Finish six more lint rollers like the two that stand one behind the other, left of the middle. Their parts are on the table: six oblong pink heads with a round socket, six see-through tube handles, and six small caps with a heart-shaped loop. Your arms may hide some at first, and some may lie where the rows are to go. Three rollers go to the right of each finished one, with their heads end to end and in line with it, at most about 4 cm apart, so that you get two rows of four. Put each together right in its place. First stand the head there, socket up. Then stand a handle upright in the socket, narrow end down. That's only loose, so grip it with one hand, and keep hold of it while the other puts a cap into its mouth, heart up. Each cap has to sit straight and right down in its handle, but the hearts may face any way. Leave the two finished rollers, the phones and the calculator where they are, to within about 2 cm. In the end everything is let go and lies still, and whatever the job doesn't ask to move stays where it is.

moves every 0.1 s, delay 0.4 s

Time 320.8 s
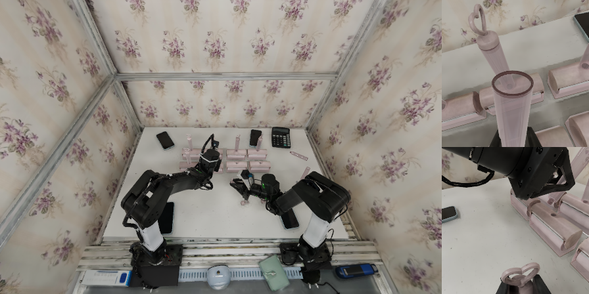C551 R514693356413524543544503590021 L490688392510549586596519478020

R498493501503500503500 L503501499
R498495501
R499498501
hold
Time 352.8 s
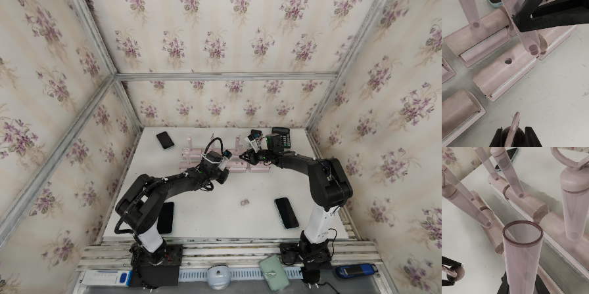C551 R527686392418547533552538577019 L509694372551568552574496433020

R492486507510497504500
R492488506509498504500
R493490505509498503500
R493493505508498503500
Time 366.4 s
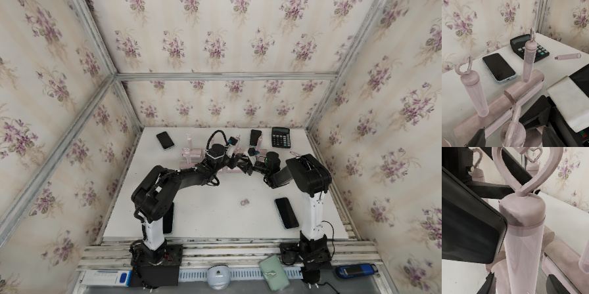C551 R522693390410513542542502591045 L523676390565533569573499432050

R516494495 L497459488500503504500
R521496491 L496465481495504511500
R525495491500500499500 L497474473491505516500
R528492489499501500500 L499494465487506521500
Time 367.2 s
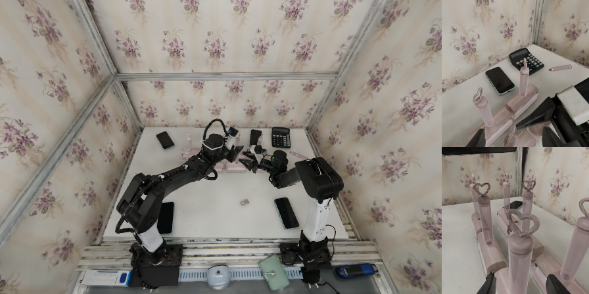C551 R528682387411507545545496589045 L522658386565535567571502430050

R527499504481517511500 L498532463485506525495
R530498509481519511500 L499540465484506526495
R531498511481520511500 L499547466483506527500
R531501513480520511500 L497549465483506527500
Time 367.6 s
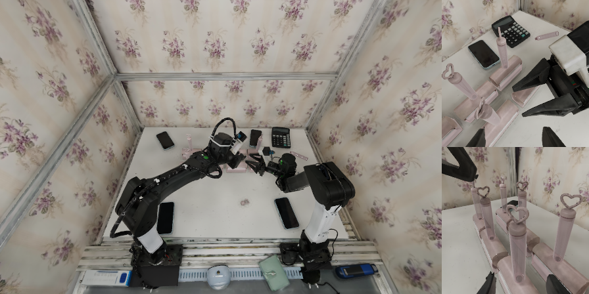C551 R536680383414508550550505586045 L524663375561557554564504423049

R532506514479520512500 L496547464484507527500
R532510514477521512500 L496544464484507526500
R533513514477521512500 L496543464484507526500
R524512511482516508500 L493531472489505520500
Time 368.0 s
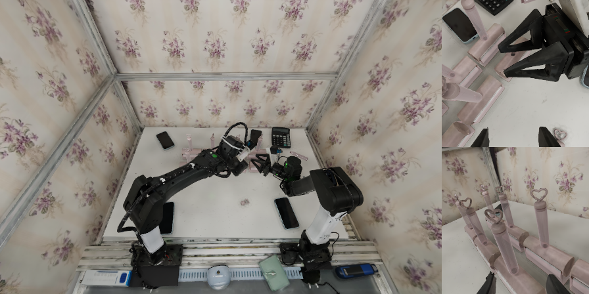C551 R543678384422508562562523575045 L527671365551575541557505418044

R525511511483515508500 L491532472489505520500
R526513511481516508500 L491533470488506522500
R523510509485514507500 L493526476490505518500
R524509510484515508500 L493531472489506520500
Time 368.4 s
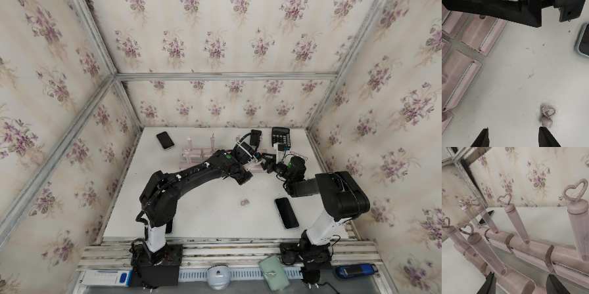C551 R551678387433511573570541558045 L530684357537589526550504414044

R526509511483516509500 L490533469488506521500
R530509513481519510500 L492532470488506522500
R532506515481520510500 L491533469488506522500
R532505515482521511500 L487527472489505520500
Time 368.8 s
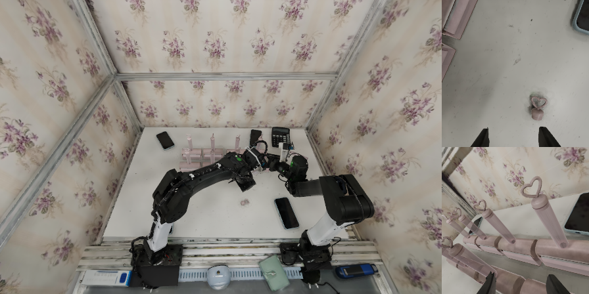C551 R557680389442517579573554542045 L531692351525596516545503411044

R532506514481521511500 L485521475490504518500
R532509513480521511500 L484512482493503514500
R532510513480521511500 L484506486495502511500
R532510512481522511500 L484503487496502509500
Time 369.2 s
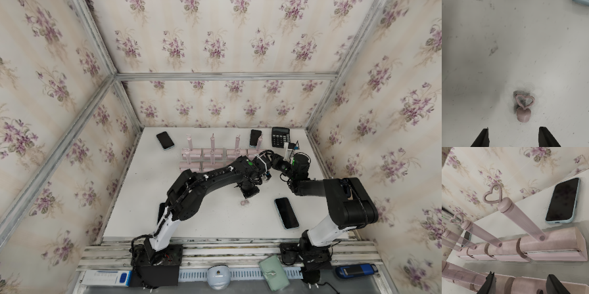C551 R564682391453526584573565521045 L534701344512599505540500408044

R532511511481522511500 L486502489497502509500
R532512510481522511500 L486502489497502508500
R532511511481522510500 L487502489497502508500
R532514510480522510500 L488503491497502507500
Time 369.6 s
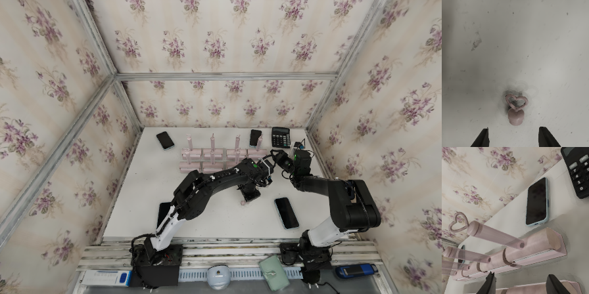C551 R572684394466536587567574495045 L533705342506600501539499408044

R531518509479521510500 L490503493498501506500
R531525508478521511500 L493502496498500504500
R531529506477522511500 L496501498
R530529505477522511500
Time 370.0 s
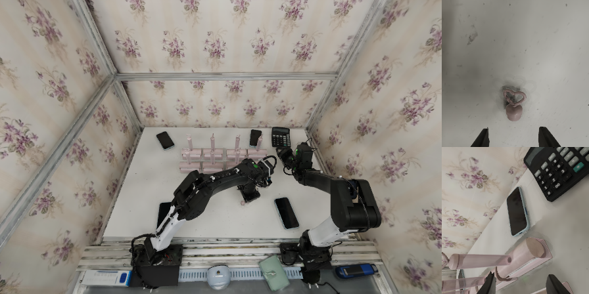C551 R580685397478546586555579472045 L532705340503600500538499407044

R530527504477522510500
R530525504478522510500
R530526503478522510500
R530527501477522510500
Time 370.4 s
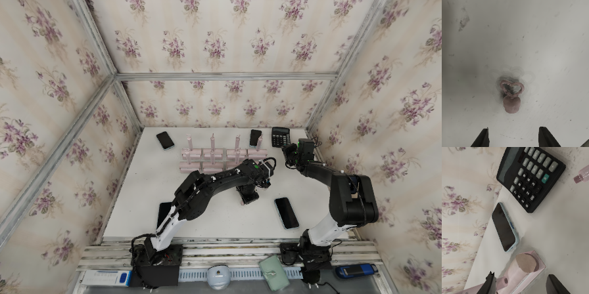C551 R588688401488558581539578450045 L530705339499600498537499407044

R530527500477522510500
R529526499476522510500
R529526497476522510500
R528527495476522510500
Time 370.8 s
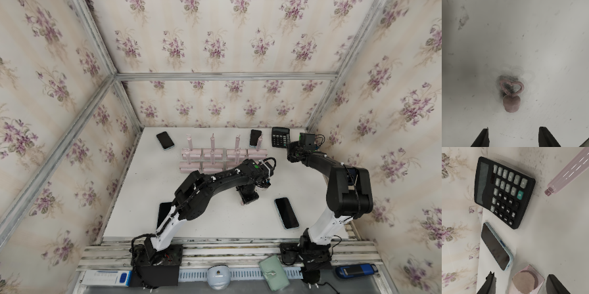C551 R595691404497569572519571433045 L530705339498600498537499407044

R528528493475522510500
R527528491475522511500
R526528490475521511500
R518525485479516508500
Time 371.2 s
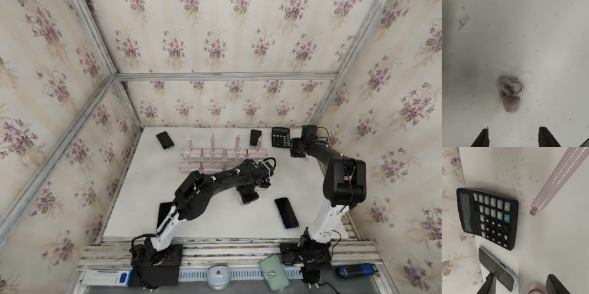C551 R602693409502579561497561421045 L530705339498600498537499407044

R516524484479514508500
R513523483480513507500
R514522488481513507500
R514523485482512507500
